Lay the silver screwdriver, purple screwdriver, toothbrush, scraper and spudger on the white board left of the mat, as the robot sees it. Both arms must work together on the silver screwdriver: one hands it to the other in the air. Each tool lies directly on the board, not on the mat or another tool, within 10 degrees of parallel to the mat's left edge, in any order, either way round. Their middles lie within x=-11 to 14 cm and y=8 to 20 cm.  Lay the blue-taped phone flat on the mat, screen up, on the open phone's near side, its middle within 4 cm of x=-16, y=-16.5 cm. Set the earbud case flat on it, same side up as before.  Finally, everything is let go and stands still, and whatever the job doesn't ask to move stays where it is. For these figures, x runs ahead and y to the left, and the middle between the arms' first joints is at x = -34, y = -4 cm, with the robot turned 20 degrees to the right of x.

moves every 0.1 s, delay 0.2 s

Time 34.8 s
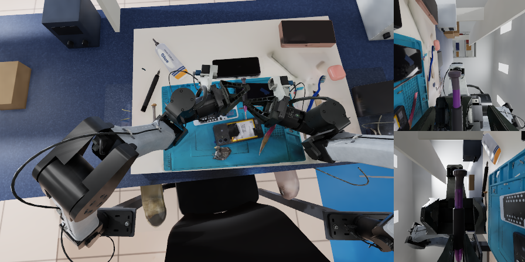C578 R533618294406500535500600498011 L532616302595503532502400503063

L500502500
hold
hold
L500500500501500500460
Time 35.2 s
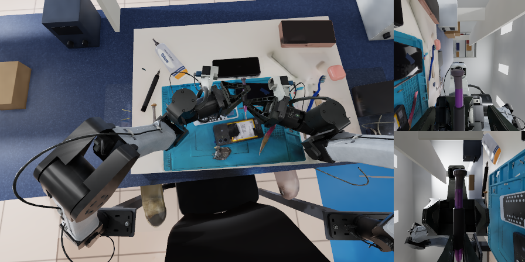C578 R533618294406500535500600498011 L532617301595504532502400505063

L500500500501500500460
L500500500500500500460
L500500500500500500476
L500498499501500499489
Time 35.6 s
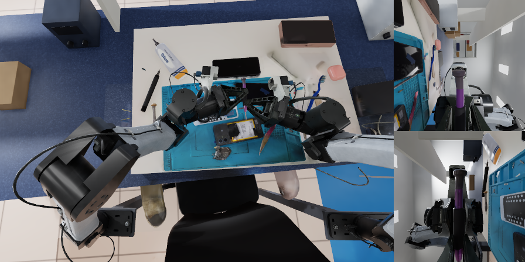C578 R533618294406500535499600498011 L532617301595504532503400505018

L500499499501500499489
L500499499501500500489
hold
hold
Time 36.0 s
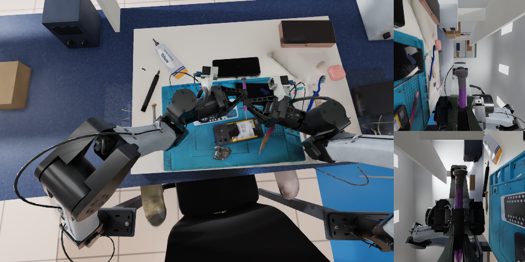C578 R533618294406500535499600498011 L532617301595504532503400505011

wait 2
R501501500499500500520
R501501500499500500520
R504501500499500500515 L498499500
R506501500 L496499501
R516502500 L484500500
